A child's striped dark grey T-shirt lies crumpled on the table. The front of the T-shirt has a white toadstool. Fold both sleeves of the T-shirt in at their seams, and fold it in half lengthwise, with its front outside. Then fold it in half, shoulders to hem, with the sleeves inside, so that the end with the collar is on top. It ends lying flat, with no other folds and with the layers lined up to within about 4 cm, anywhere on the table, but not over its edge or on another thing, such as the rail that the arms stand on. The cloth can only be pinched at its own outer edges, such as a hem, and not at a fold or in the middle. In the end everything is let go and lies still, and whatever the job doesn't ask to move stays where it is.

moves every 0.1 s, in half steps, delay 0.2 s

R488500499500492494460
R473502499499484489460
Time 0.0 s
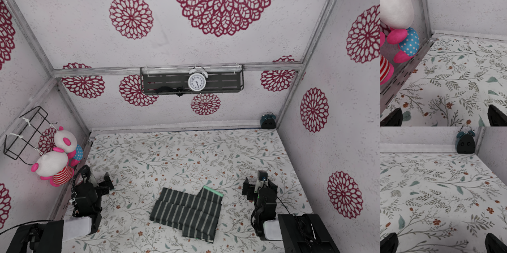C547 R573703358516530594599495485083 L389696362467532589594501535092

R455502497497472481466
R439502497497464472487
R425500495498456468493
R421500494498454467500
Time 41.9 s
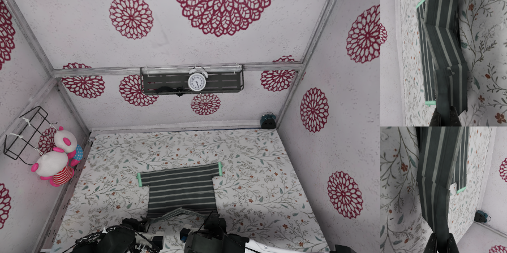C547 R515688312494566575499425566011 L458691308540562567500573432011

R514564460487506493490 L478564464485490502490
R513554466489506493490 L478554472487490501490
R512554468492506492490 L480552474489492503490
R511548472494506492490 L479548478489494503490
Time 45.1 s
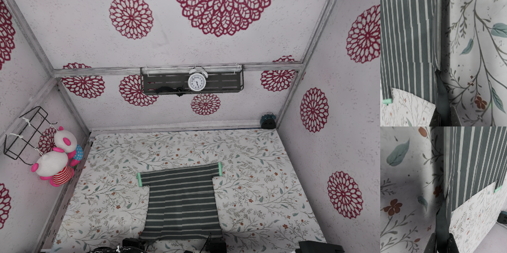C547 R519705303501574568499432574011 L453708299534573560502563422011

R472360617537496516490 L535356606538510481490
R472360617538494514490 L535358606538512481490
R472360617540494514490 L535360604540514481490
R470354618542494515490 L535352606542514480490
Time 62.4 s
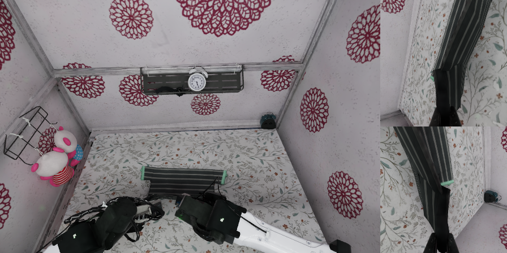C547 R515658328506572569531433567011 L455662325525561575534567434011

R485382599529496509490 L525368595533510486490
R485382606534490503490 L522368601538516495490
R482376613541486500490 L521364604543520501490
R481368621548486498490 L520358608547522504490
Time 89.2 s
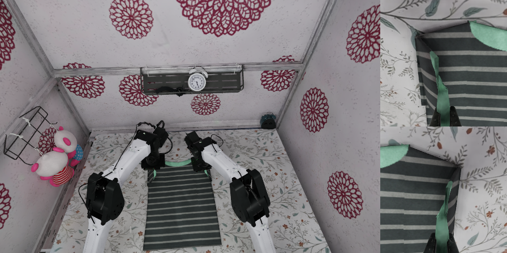C547 R514705376510595529597484518011 L454704374493599509599506512011

R477512525508494500490 L522516503499506489490
R475516525508494502490 L522512503501506488490
R476516521508494502490 L520508503501504490490
R477514519506496501490 L516504502501504494490
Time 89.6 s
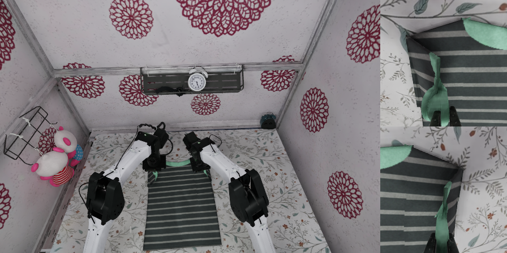C547 R513706377511595530597483520011 L456708374497600508600502509011

R479514517506496501490 L514496502501502494490
R479514517506496501490 L512496501
R479514517506496501490 L513496499
R479514517505496503490 L513496499
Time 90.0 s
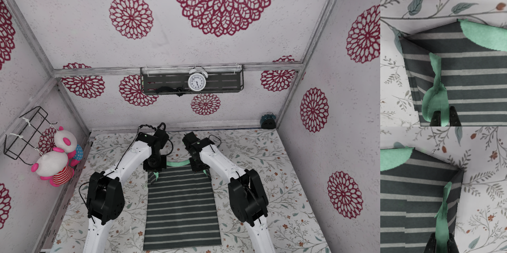C547 R513706377511595530596483520011 L456708374497600508600502508011

R482512514 L512496501
R487512509 L508496500
R491512504 L506496500
R492512500 L506498501
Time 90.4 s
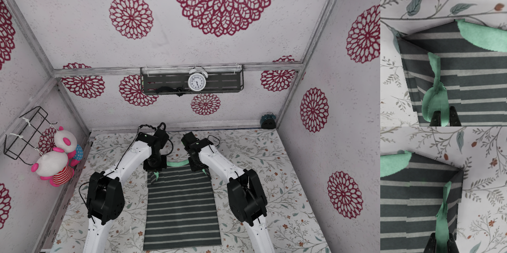C547 R511706380510594534596482520011 L456708374498600508600501508011

R494512499 L504498501
R495512497
R495510495
R495510495
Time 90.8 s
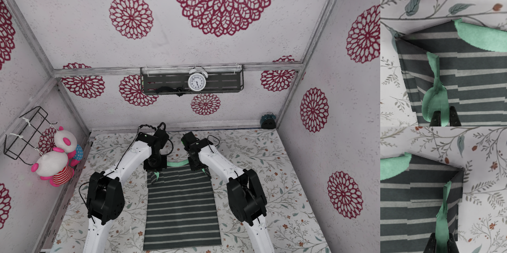C547 R511706380510593535596482520011 L457708374499600508600501508011

R495510495
R493508494496500501530 L504494501500500500530
R491506494496500501530 L504492501500500500530
R488468481496500499523 L505452497502500500523
R490412475 L500416492
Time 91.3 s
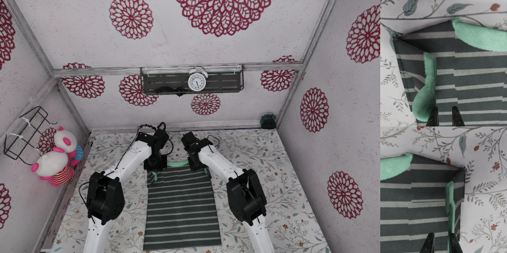C547 R510709379509595531596484522040 L458707374501600508600498508039

R517392473509504504500 L525430482503500503500
R548402467515508508500 L550464467503498503500
R572418461515510508500 L560506451499498506500
R580426471518512511500 L568512453503496503500
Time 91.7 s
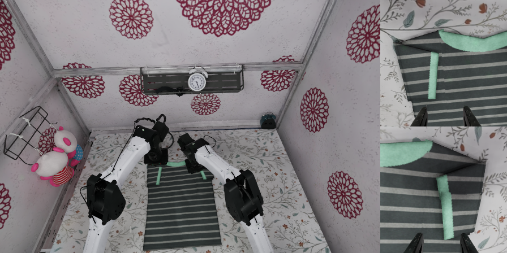C547 R511706371510596526596483524040 L464698373504599512600495507039

R580432487523512514500 L570504470510494501500
R581442490523512514500 L567496482517492496500
R580446487526510513500 L571486489522490493500
R577446489526508513500 L571490489522490495500
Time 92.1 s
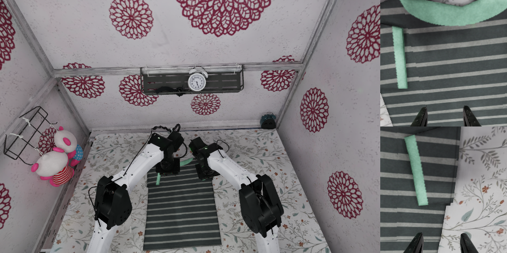C547 R523704364509596525597486519040 L476703366504599509600495505039

R575448488526506513500 L572486492524490494500
R577448491526506513500 L574486492526490494500
R577452489526506513500 L570492491524490496500
R578454487526506511500 L570492493524490496500
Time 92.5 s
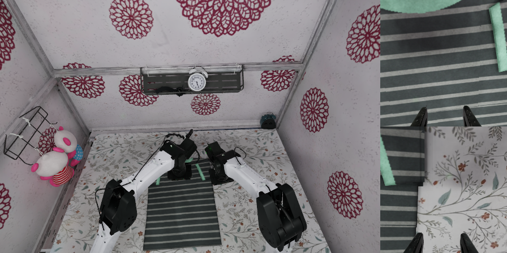C547 R535703357506596526598489514040 L490706361508599515599491505039

R578456485526506511500 L571496495524490496500
R578458485524506510500 L571506495521488497500
R578458485525506508500 L571514497521488497500
R579460483525504508500 L564520500519488499500
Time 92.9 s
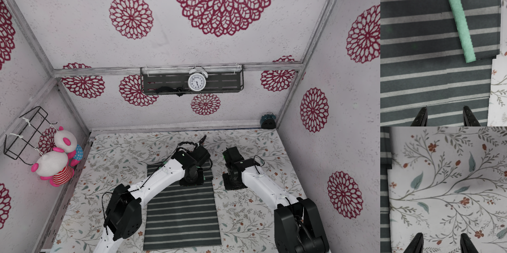C547 R548703351503596529599494509040 L503706356513597522599486505039

R579462481523504506500 L555518504518490501500
R575464482523502506500 L548512508518490501500
R553464495522500503500 L531504514516490500500
R542466496520498503500 L519502515514490502500
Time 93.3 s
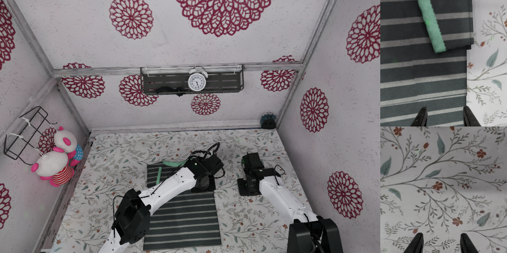C547 R562703344500595532600498503040 L515710352515595526598483505039

R537466499520498501500 L512500518514490503500
R538468495518500501500 L510500519514492503500
R540468498518502501500 L506502516512492503500
R533468500519502499500 L500504515511492505500
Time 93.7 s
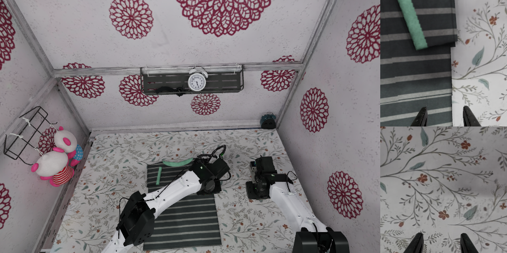C547 R567703342498594533600501503040 L518710353516595528598481506039

R524468502517500498500 L503504513511494505500
R522468503517500498500 L500504515511494505500
R521466505517500498500 L498502516511494505500
R524468502517502498500 L496500517511494505500
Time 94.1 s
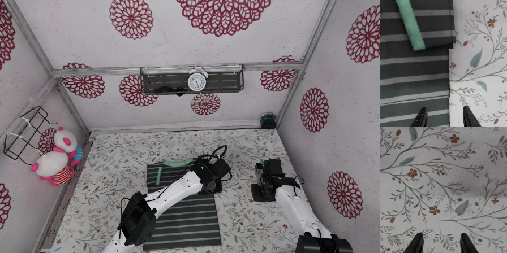C547 R570703341497594534600502503040 L519711352516594529598481506039

R525470500517502496500 L496500517509494504500
R522470502517502496500 L496500517509496504500
R517470504517502496500 L497500514509496504500
R514468510516502496500 L496500509505498503500
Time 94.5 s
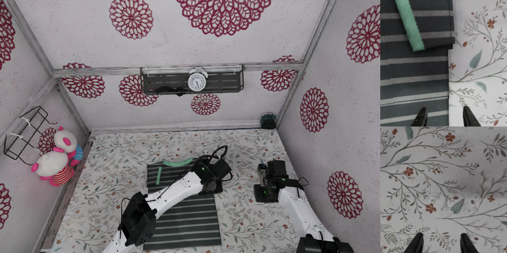C547 R572703339496594534600503502040 L519710353515594531598482507039

R512468511516502496500 L499500506
R512468511516502496500
R512468511516502496500
R512472511516502496500
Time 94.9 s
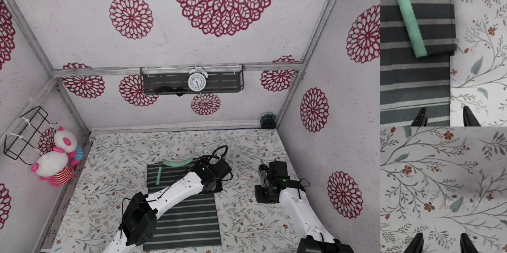C547 R572703339496594535600503502040 L519710355514593533598483508039

R508480508511502497500
R505492505
hold
R502504499
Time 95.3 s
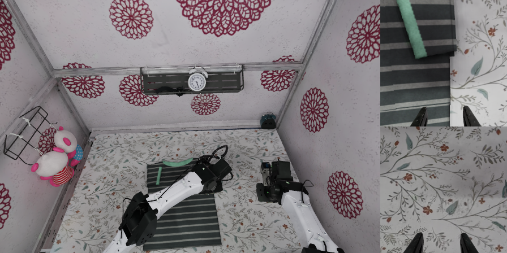C547 R573699341498591541600502502040 L519711355514593533598483508039

R502504499
R502504499
R502502499
hold
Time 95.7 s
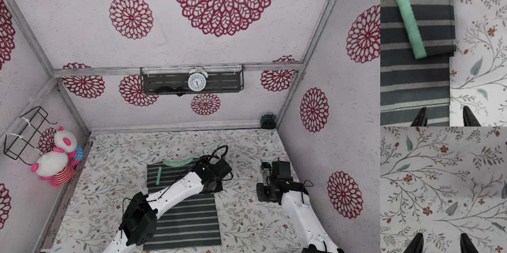C547 R573699341498591542600502502040 L519710355514593533598483508039

L505510505510498501500
L509520513522496502500
L507520512520496501500
L508516517520496501500
L512498528524496496500
L509502529524496496500
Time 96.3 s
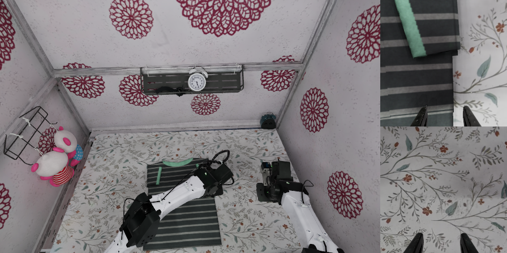C547 R573699341498591542600501502040 L520716354511592538599485506039

L502510525519496499500
L503502519516496500500
L505500520513496497500
L500508516509496498500
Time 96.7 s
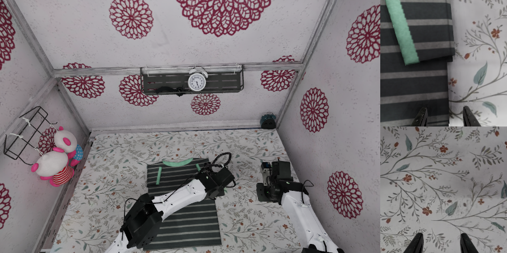C547 R573699341498591542600501502040 L521717357512588546598484506039

L498516516506498500500
L497520512
L494520507
L493518504
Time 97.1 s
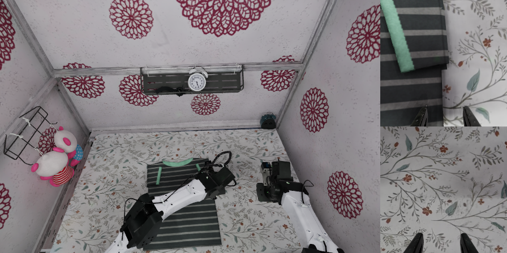C547 R573699341498591542600501502040 L522717358513587548598482506039

L493514504
L493512504
L493512504
L493510502
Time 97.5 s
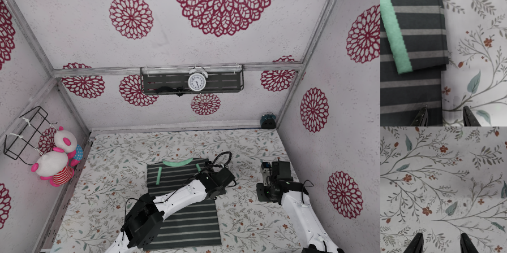C547 R573699341498591542600501502040 L522718358513587548598482506039

L495506503
L496506501
L494506499
L494506499
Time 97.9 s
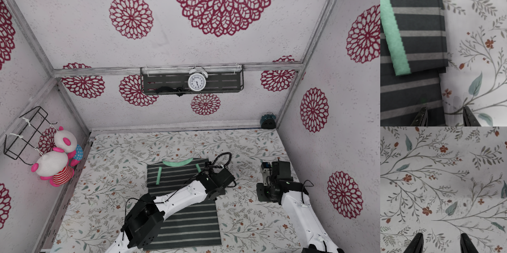C547 R573699341498591542600501502040 L523718359513586550598482506039

L494504499
L495504497
L495504497
L495504497
L494504499
L495504497
L495504497
L495504497
L494504499
L494504499
L494504499
L496504499
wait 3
L498504500500500500460
L498508500500500500460
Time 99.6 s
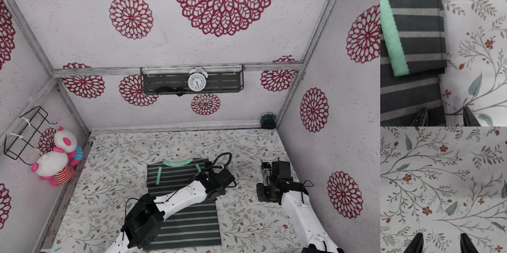C547 R573699341498591541600502502040 L523718359513586550598482506039

L506506500499500498482
L505504497499500498489
L507504496499502498489
L507504496499502498489
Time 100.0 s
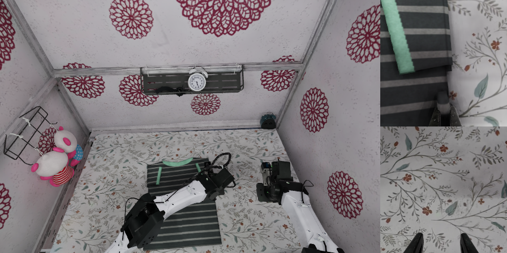C547 R573699341498591541600502502040 L521719359511586550598484507011

L508504494
L508504494
L507504496
L507504496
L507504496
L507502496
L507502496
L507504496
L500476494500502494490
L489448493500502492490
L475404492500500485490
L468360496503500478490
L458322502508500467490
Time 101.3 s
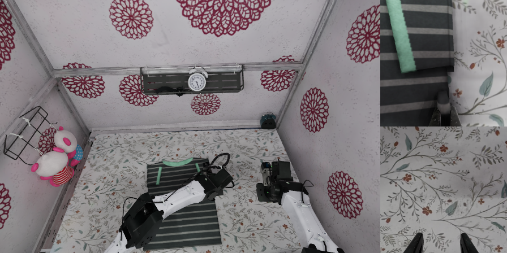C547 R573699341498591541600502502040 L518719358510587548599485507011

L479332509515500465490
L480320513519502457490
L477326511521502452490
L462324505520504447490
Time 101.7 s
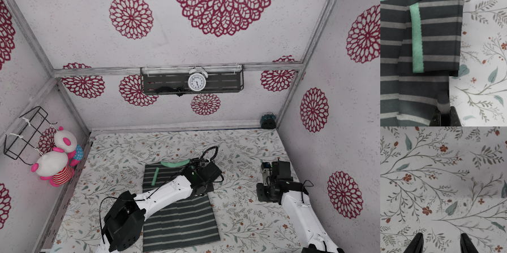C547 R573699341498591541600502502040 L508703356515588546597478510011

L482342512520502454490
L475336516524502448490
L464344511525504444490
L444366500522506446490
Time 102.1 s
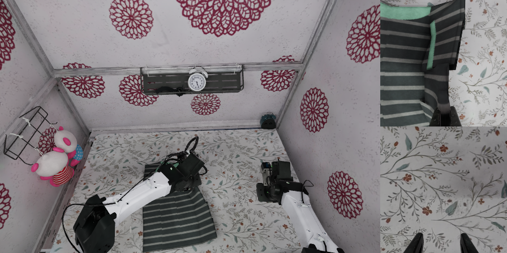C547 R573699341498591541600502502040 L497690356525585547593465512011

L438368509526504447490
L451374514530506446490
L484392513528508456490
L486414513529508458490
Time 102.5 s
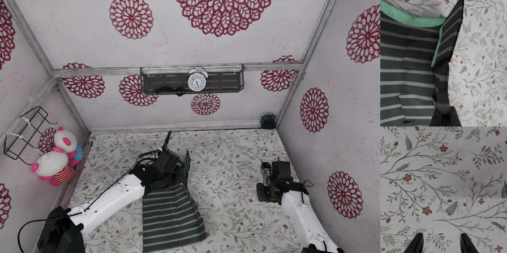C547 R573699341498591541600502502040 L481683353537580547586451516011

L480430513529508458490
L459444508530508456490
L471428517533506461490
L482426522537508460490
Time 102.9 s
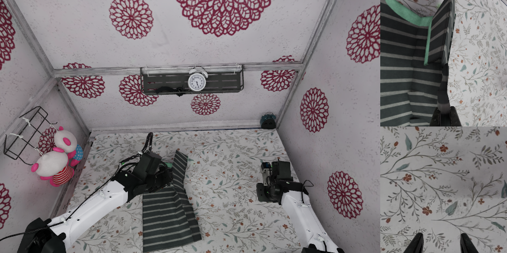C547 R573699341498591541600502502040 L471686351545577546579442519011

L486432523539510458490
L473452518538510458490
L480444522536508466490
L489444526539508467490
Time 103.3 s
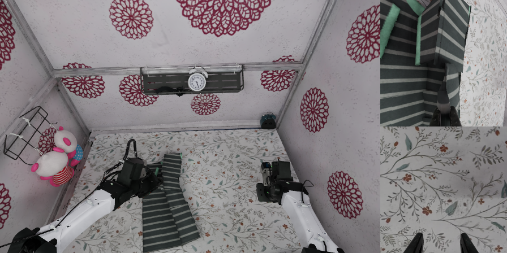C547 R573699341498591541600502502040 L460693350553570548570432521011

L491452527541510469490
L480472522539508469490
L485460527538506473490
L486462531539506475490
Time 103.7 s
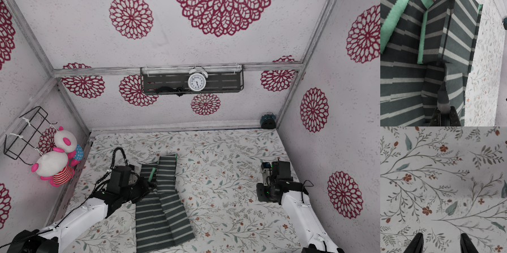C547 R573699341498591541600502502040 L453700348560563549562425521011

L483470533541508475490
L473486532539508477490
L480480530536508480490
L485468533537508483490
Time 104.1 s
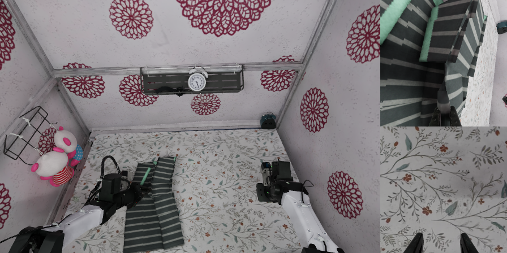C547 R573699341498591541600502502040 L447707348564557551555419521011

L491458535539508485490
L490460532538508487490
L492460531535508490490
L494458532535508492490
